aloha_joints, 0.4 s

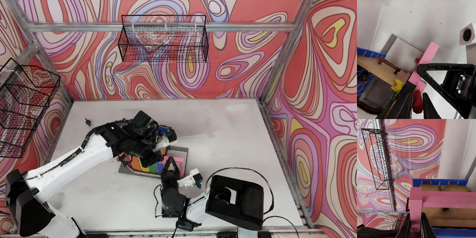R joints 73 104 31 76 72 87, 253 -33 168, 100 0 2, 2 0 -100, 11. L joints -45 92 85 -57 11 21, 248 8 204, 18 -44 -88, -93 -37 0, 12. Camera -120 -59 872, 64 -1 -77, -1 -100 0
[-0.786, 1.600, 1.482, -0.989, 0.192, 0.373, 0.14, 1.280, 1.809, 0.536, 1.320, 1.262, 1.518, 0.13]

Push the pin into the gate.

[-0.789, 1.596, 1.438, -0.949, 0.185, 0.368, 0.06, 1.280, 1.809, 0.536, 1.319, 1.262, 1.518, 0.00]
